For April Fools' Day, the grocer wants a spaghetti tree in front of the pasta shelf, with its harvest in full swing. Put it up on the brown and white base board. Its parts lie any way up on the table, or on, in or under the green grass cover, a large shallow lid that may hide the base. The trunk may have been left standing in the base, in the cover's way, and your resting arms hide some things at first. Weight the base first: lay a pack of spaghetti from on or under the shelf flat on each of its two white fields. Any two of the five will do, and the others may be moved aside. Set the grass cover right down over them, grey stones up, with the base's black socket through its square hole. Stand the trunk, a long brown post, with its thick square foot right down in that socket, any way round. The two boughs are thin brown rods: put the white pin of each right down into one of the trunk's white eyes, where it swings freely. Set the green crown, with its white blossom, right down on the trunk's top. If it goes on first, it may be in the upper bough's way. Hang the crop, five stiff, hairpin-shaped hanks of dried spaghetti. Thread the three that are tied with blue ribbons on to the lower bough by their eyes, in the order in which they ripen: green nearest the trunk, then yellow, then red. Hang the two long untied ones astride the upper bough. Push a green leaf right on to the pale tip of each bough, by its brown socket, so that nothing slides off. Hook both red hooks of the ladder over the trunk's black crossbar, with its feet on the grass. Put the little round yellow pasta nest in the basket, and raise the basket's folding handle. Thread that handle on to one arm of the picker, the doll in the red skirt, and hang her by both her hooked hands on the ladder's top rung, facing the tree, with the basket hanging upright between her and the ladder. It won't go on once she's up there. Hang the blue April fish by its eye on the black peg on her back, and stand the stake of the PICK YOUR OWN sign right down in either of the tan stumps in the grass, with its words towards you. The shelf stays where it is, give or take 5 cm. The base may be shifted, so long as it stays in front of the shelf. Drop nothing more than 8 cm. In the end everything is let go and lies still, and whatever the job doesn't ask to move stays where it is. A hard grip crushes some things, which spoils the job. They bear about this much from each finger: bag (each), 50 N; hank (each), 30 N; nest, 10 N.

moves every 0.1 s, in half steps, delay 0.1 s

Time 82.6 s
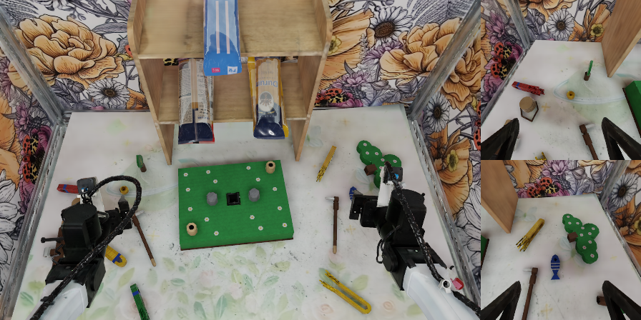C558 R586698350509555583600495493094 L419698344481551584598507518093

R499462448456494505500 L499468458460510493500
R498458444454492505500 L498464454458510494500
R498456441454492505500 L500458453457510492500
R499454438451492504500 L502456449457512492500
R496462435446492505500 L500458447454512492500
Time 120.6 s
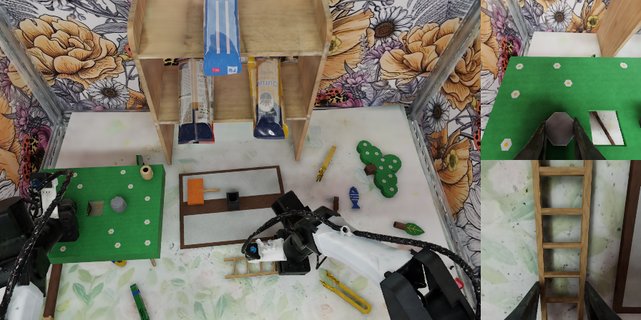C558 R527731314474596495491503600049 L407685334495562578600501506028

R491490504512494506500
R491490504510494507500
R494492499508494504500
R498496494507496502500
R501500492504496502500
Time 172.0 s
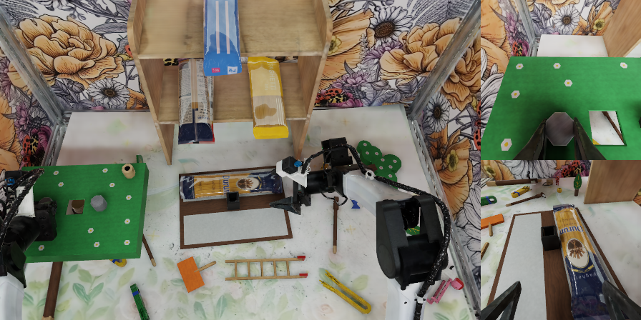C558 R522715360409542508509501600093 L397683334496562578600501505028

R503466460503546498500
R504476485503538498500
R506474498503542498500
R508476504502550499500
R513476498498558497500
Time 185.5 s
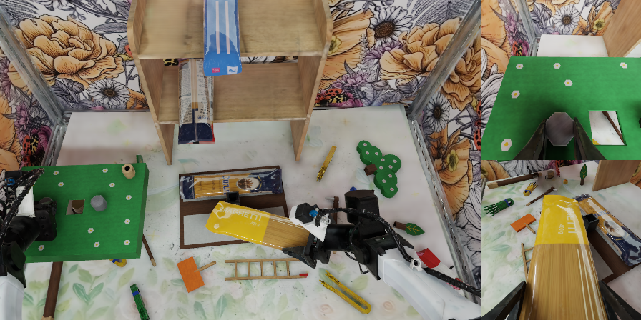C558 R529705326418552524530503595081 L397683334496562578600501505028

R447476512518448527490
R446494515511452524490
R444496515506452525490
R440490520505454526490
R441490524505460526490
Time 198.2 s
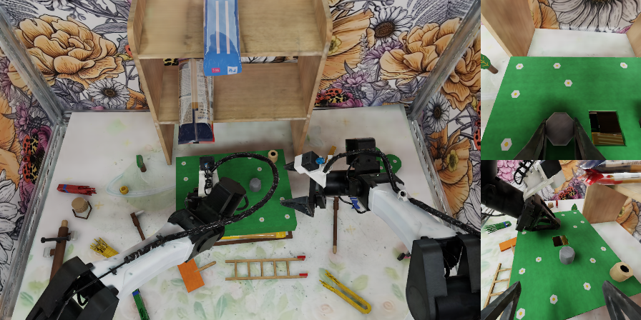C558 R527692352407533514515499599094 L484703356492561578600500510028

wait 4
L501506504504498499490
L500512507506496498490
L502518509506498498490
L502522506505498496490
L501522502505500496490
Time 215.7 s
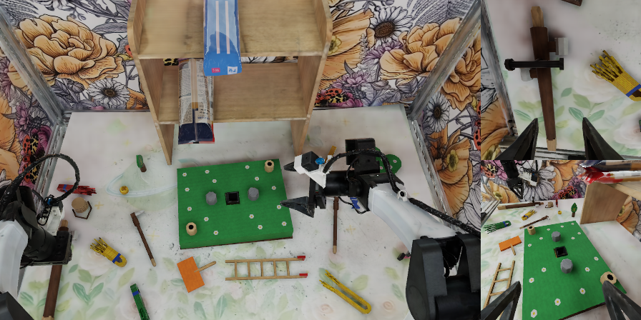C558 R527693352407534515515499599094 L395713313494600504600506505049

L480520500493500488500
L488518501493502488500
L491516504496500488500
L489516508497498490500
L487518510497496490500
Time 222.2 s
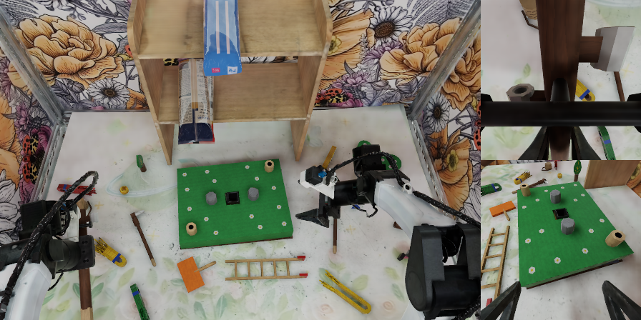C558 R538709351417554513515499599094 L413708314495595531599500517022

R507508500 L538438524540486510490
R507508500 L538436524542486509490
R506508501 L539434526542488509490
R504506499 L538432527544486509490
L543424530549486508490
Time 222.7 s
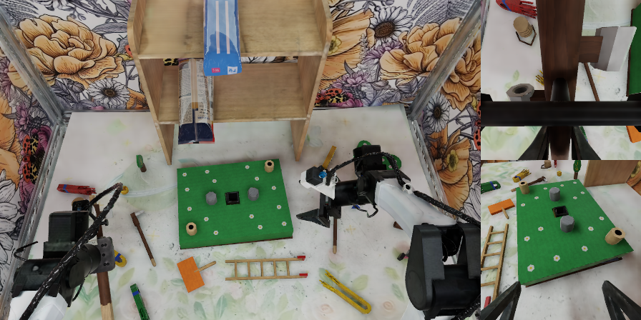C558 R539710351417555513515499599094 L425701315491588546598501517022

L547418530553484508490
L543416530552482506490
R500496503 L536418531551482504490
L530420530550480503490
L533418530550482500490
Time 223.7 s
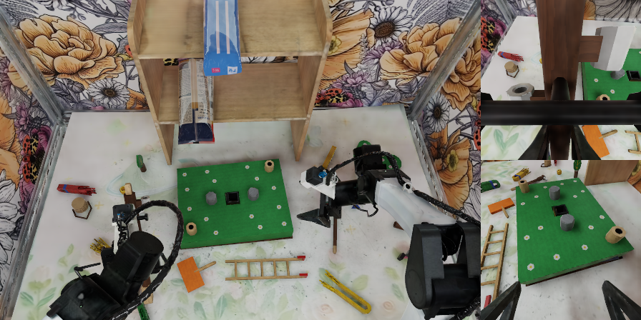C558 R539710351418555513515499599094 L449687318487564576599504514022

L561396532552492489490
L564392535550494487490
L566390535549496486490
L568392534549498486490
L570394540549498486490
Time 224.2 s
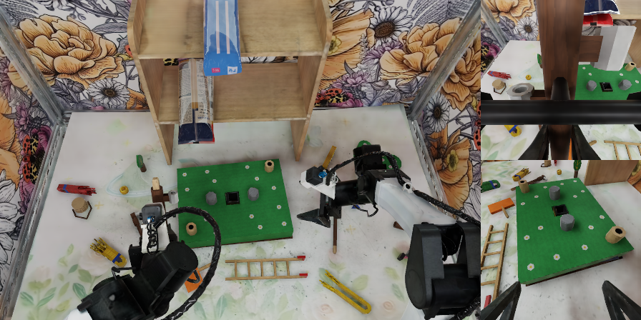C558 R539710351418555513515499599094 L463680321491550586600503509022

L573400548549496486490
L568402551546496485490
L562404563546494485490
L557402572548492484490
L541406562542492483490
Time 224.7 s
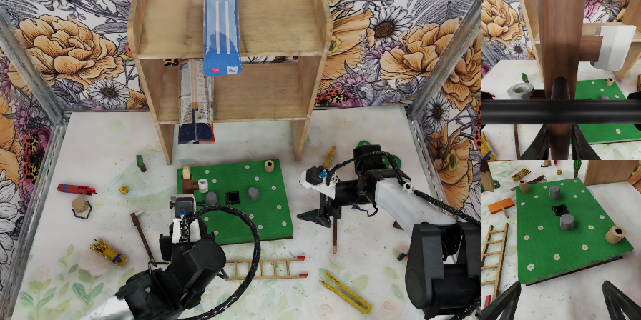C558 R539710351418555513515499599094 L478676329494535594600504505022

L539408566542492483490
L537404570544494482490
L534408565541494482490
L538416567539494486490
L540418570539494486490
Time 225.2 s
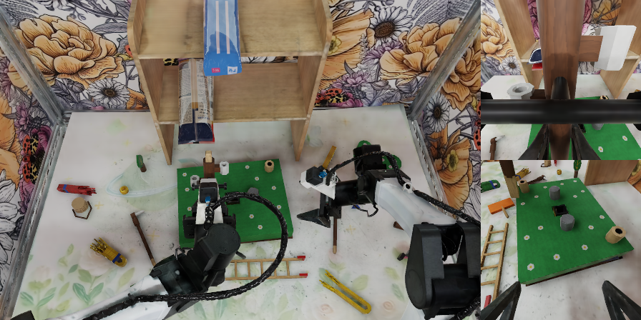C558 R539710351418555513515499599094 L487675340494522597600505505022

L536418565538494484490
L534424565538494484490
L531422562537494482490
L529420556534496479490
L520434543530496480490
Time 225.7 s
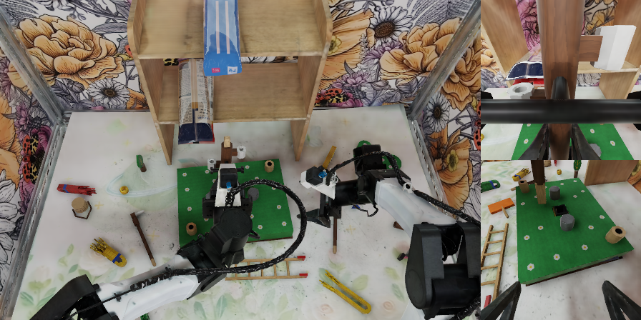C558 R539710351418555513515499599094 L495676352492510599600507507022

L513444530527496480490
L509450526526498481490
L505454516521498482490
L498452511518498484490
L498456507515498486490
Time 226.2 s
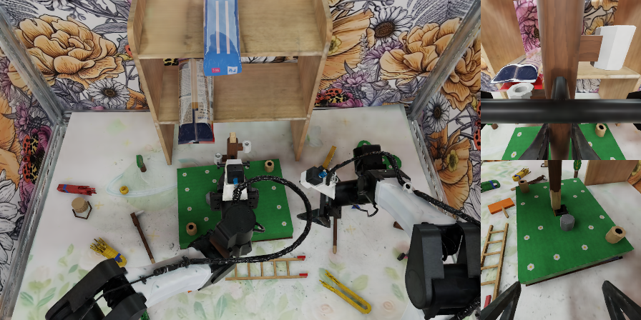C558 R539710351418555513515499599094 L497677357491505600600504509022

L495462506513498488490
L496470505512498489490
L494474505512498489490
L494474505510498490490
L494474505510498490490
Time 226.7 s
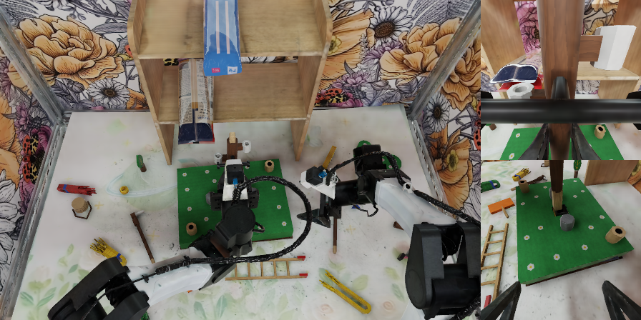C558 R539710351418555513515499599094 L497677357491503600600503509022

L495474504508498491490
L495474504508498491490
L495474504508498491490
L495474504508498491490
L495474504508498491490
L497476502507498492490
L498482501506498495490
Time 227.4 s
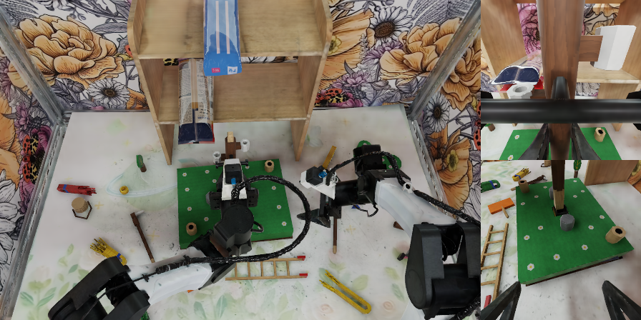C558 R539710351418555513515499599094 L497676358491502600600501509022

L498486501
L500488500
L500494500
L501496502
hold
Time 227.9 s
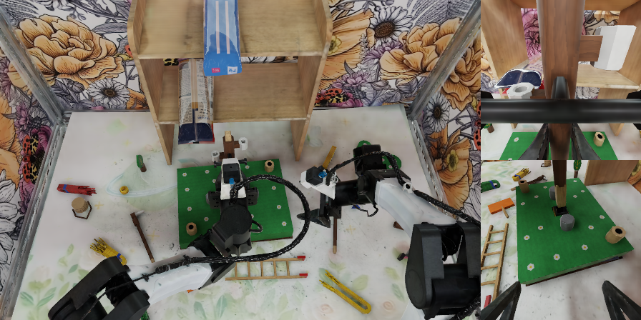C558 R539710351418555513515499599094 L496675358490500599599499510022

L503496500
hold
hold
hold
hold
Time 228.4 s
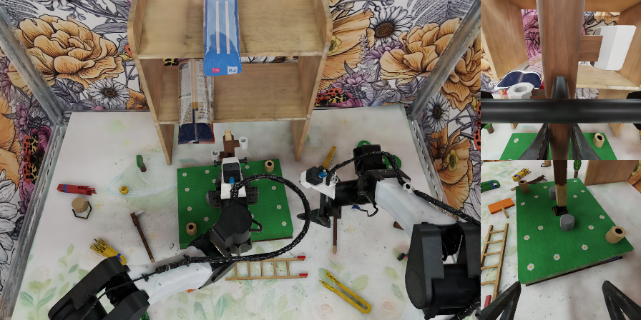C558 R539710351418555513515499599094 L497674358490499599599499510022

hold
L506512498497502502490
L512522499495502504490
L512522499495502504490
L509518498
L504512499
L504510499
L506512498
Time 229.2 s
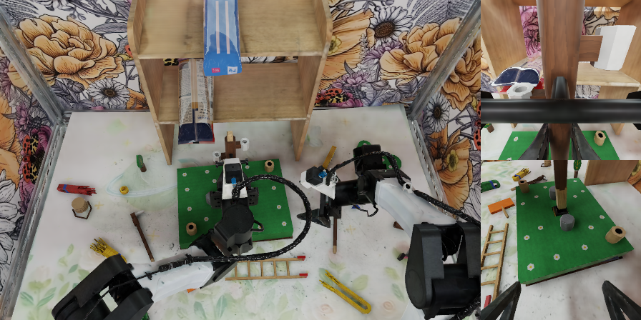C558 R539710351418555513515499599094 L497676358490500599599500510022

L507514500497502502490
L503512500
L498510501498500501490
L500510503
L504512502
L507512500497502502490
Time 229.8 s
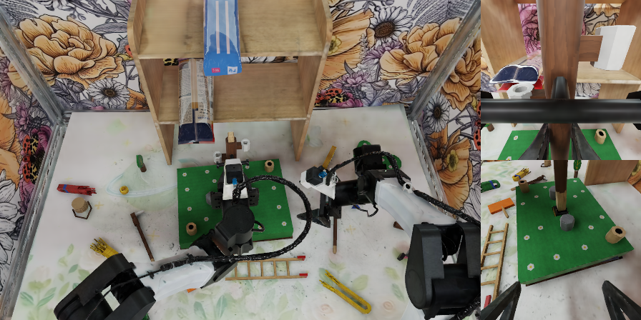C558 R539710351418555513515499599094 L497678358490501599599501510022

L510510497
L507514500
L504518502
L502518503
L504516502
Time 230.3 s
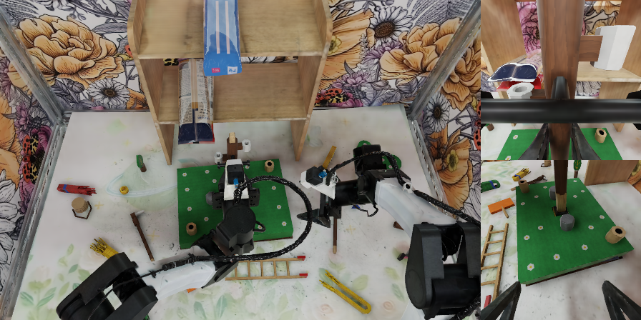C558 R539710351418555513515499599094 L498678359490501599599502510022

L504516502
L504514502
L504514502
L504516502
L501516502
L501514502
L500506500
L497494500
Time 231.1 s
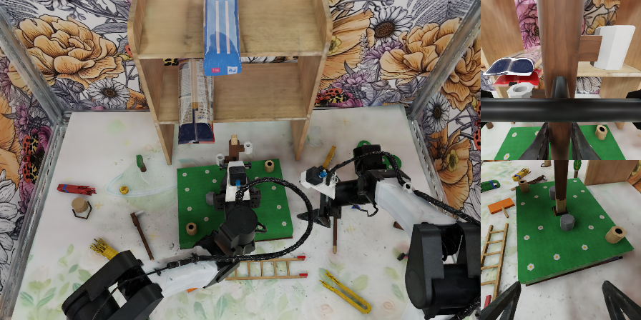C558 R539710351418555513515499599094 L498681359490502599599503510022

L496492498
L498492497
L498492497
L498492497
L498492497
L498492497
L498492497
L498492497
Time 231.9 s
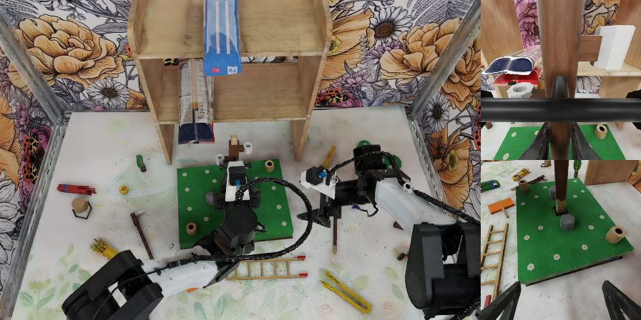C558 R539710351418555513515499599094 L498681359490503599599503510022

L499494498
hold
hold
L500508500502500496490
L500512500507500492490
L499524498507500492490
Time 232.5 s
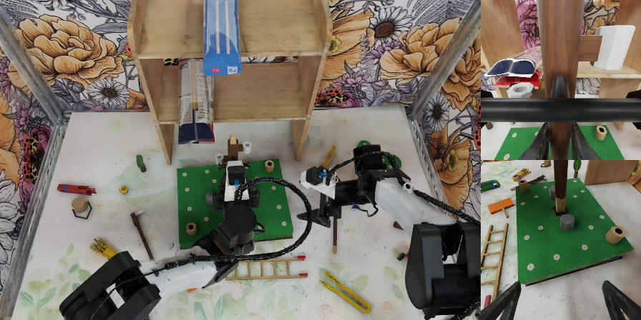C558 R539710351418555513515499599094 L498680359490502599599502510022

L500532500505500494490
L502540503
L505544504
L505544504498500501490
L505544504
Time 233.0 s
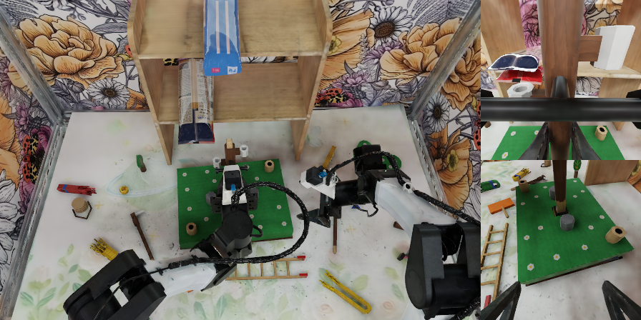C558 R539710351418555513515499599094 L497683358490500599599499510022

L502542503497500502490
L502542503
L502542503495500504490
L505540504496500505490
L505538504496500505490
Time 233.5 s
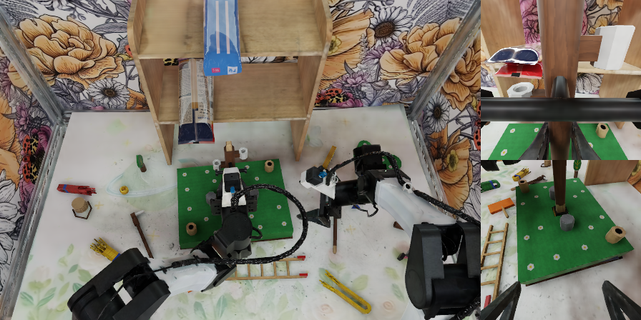C558 R539710351418555513515499599094 L497685358490500599599499510022

L505536504496500505490
L504534502
L504532502
L504532502
L504528502
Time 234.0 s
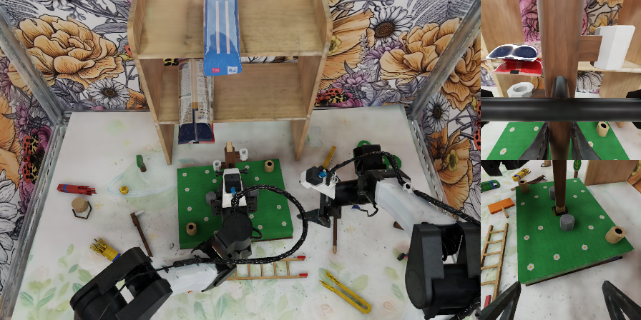C558 R539710351418555513515499599094 L497687358490501599599499510022

L501516502
L500506500
L500506500
L500506500
L500504500
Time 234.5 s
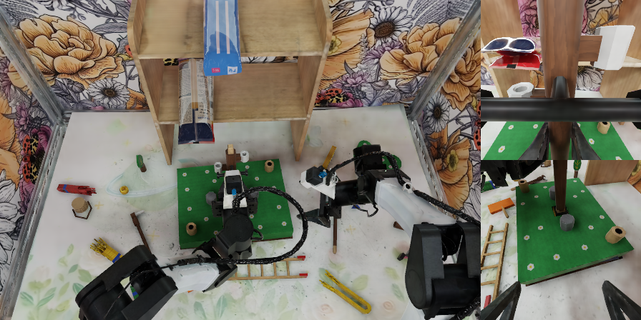C558 R539710351418555513515499599094 L497689358490501599599500510022

L500506500
L500504500
L500504500
L500504500
L500504500
L500504500
L500504500498500501523
L500504500498500501523
L500504500498500501516
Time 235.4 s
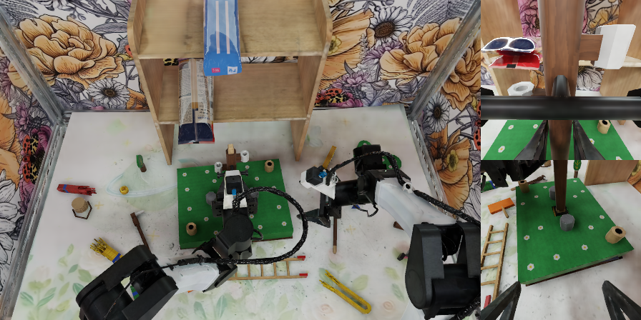C558 R539710351418555513515499599094 L497689358490501599599500510034

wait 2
L500496500
L500496500
L500494500
L500496500
L500494500
L500494500
L500496500
L500494500
L500494500
L500496500
L500496500
L500496500
L500496500
L500494500
L496492475502496496500
L496490451504492495500
L502510433496496498500
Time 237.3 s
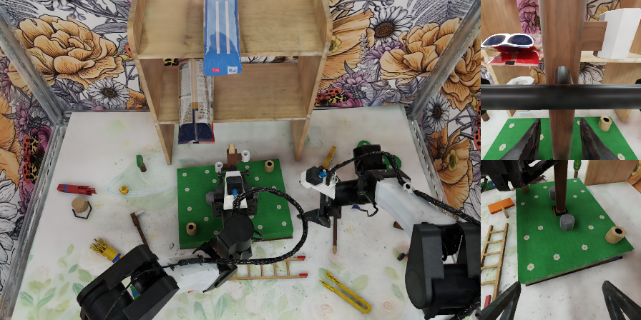C558 R539710351418555513515499599094 L497691357490503599599502510043

L515520426490504497500
L510518447490504497500
L510534460482508496527
L512548466472512496527
L504558469461512492515
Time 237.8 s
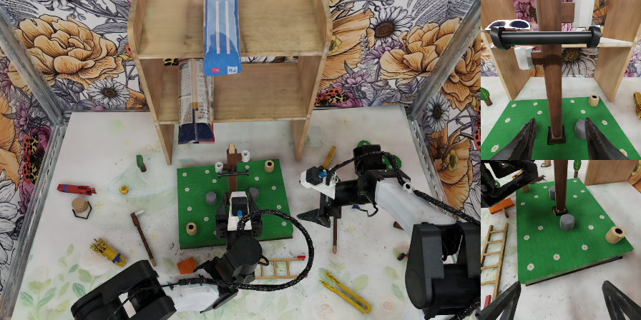C558 R539710351418555513515499599094 L500695346494509599600502506061

L500564470454512489500
L489570466450508487500
L483576460446504488500
L471576452444498489500
L465570446444494489500
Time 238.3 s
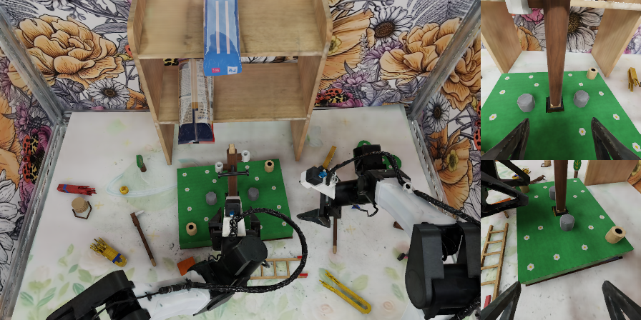C558 R539710351418555513515499599094 L499705340501535594600496501069

L457558442446488488500
L450548440449484488500
L447538440453480490500
L446532441454478492500
L442528439456476495500
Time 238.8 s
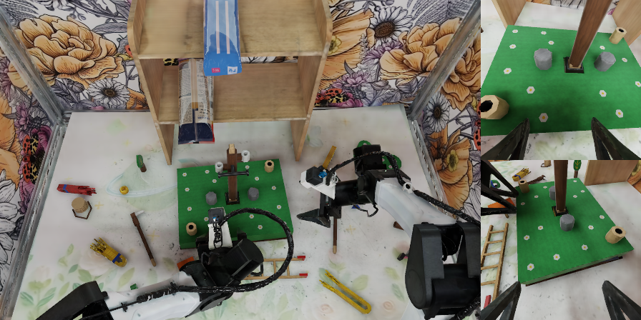C558 R539710351418555513515499599094 L492715330499562579599491509069

L436528435458472497500
L430522430458470501500
L434516432461470502500
L444510445470474503500
L448504451474476502500
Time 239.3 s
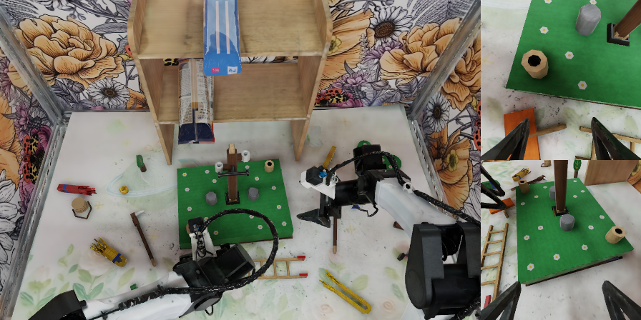C558 R539710351418555513515499599094 L482719319490579561596492526069

L453500458478480504500
L460496463482482503500
L466492471485484504500
L471494474488486504500
L473494478488488504500
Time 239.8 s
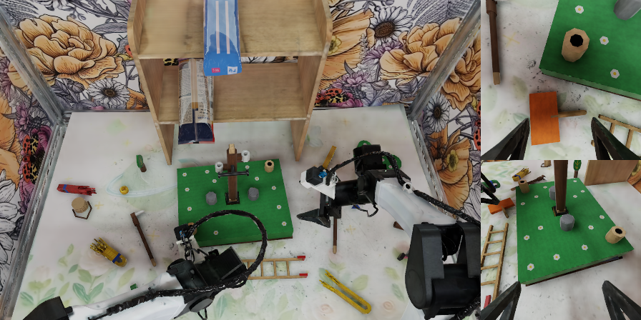C558 R539710351418555513515499599094 L476719312485585551593495536069

L473494478489490506500
L474492479491490504500
L478492484492492503500
L479490488494492505500
L480490490495492504500
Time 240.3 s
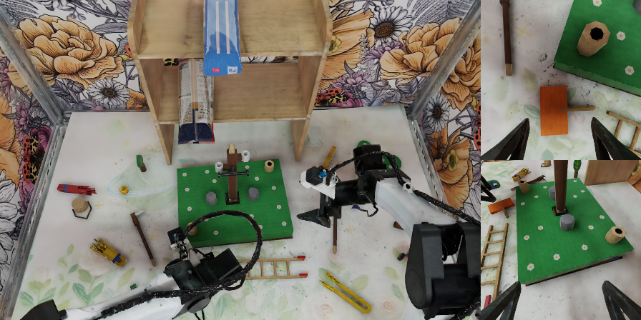C558 R539710351418555513515499599094 L474719309483587546591496541069

L482490493496494505500
L484492495496496505500
L486492495496496505500
L488494497496498505500
L489494498
L489494498
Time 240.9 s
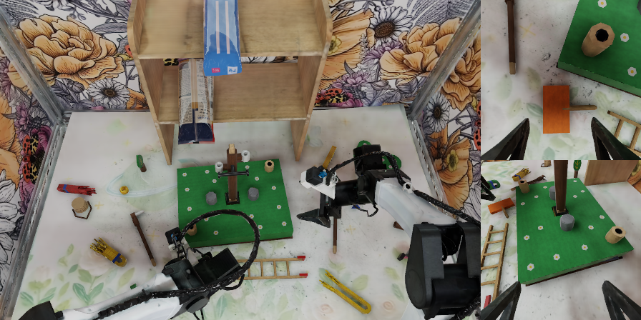C558 R539710351418555513515499599094 L473718309482587545590496542069

L490494497
L493496498
L496498498
hold
hold
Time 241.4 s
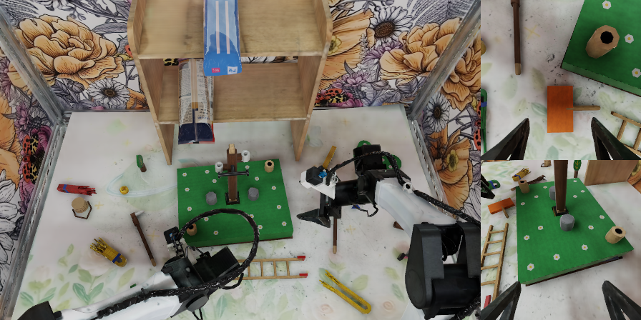C558 R539710351418555513515499599094 L472718308480588544590499543069

hold
hold
L507516520504502495500
L514530535507504492500
L514530532507504492500
L502546523502504499500
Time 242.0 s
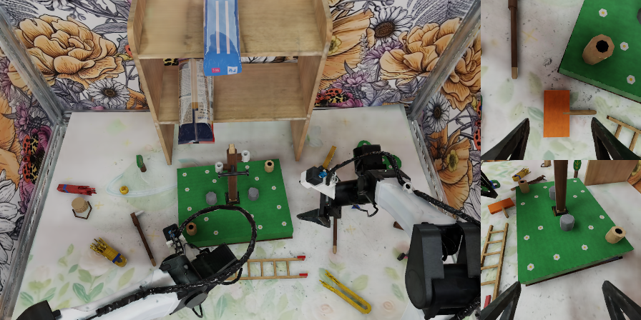C558 R539710351418555513515499599094 L472718311482587546590495544069

L494554515
L488554511495502504500
L490552507494504505500
L495544506495504504500
L494542505495504504500
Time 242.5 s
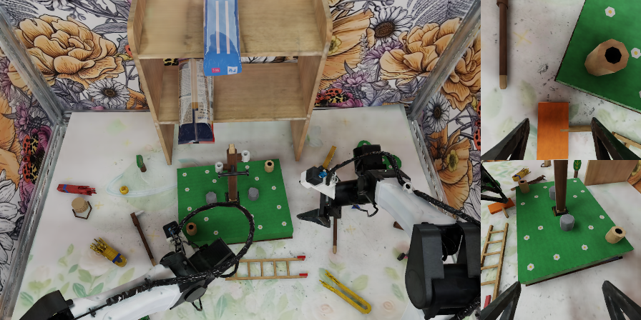C558 R539710351418555513515499599094 L471723315482587547589494544069

L493538500495504504500
L490536497496502505500
L488534494495502506500
L485536494493500508500
L481536494493500508500
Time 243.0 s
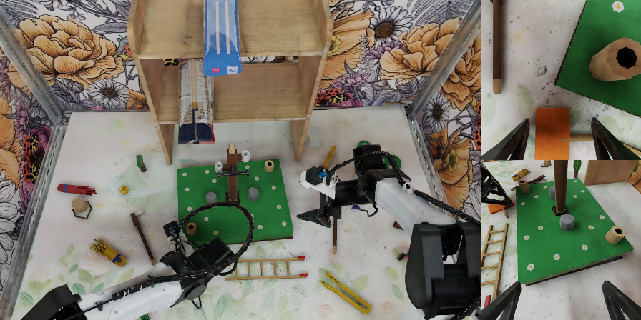C558 R539710351418555513515499599094 L470726316482587546589495544069

L484534492493500508500
L487530492495502506500
L491526492496502505500
L491524492496502505495
L491524492496502505495
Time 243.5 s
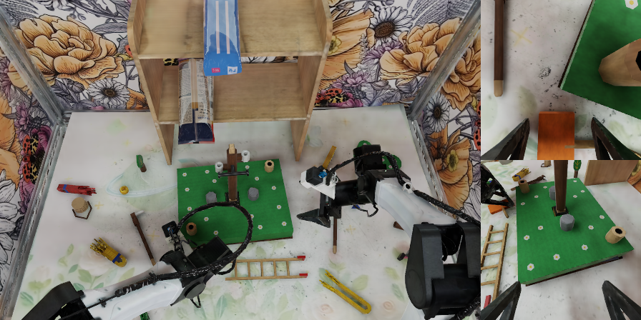C558 R539710351418555513515499599094 L469728316480587545589496545068

L492522493496502505491
L492520493496502505491
L498510497497502502491
L500504500500502500491
L500500500500502500491
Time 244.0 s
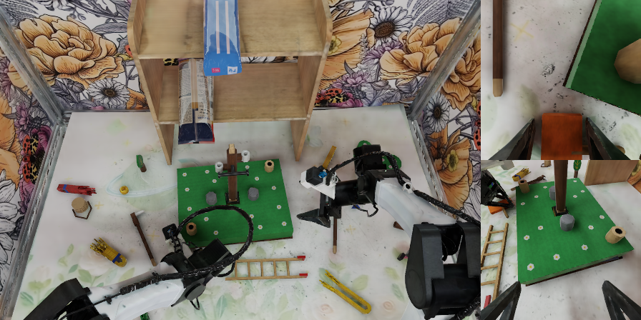C558 R539710351418555513515499599094 L468730315479587544589499545054

L500500500500500500494
hold
hold
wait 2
L500500500500500500495
L500500500500500500495
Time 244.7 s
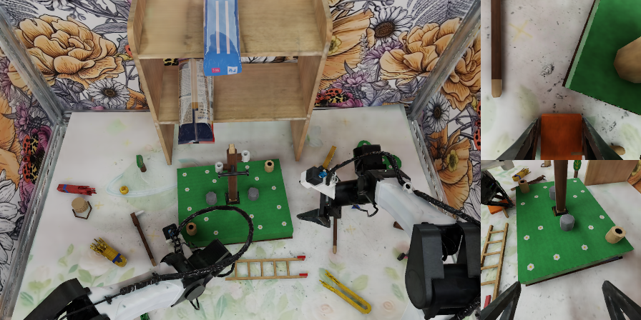C558 R539710351418555513515499599094 L468731315479587544590499544046

L500500500500500500491
L500500500500500500493
L500500500500500500494
L500500500500500500495
L500500500500500500506
hold
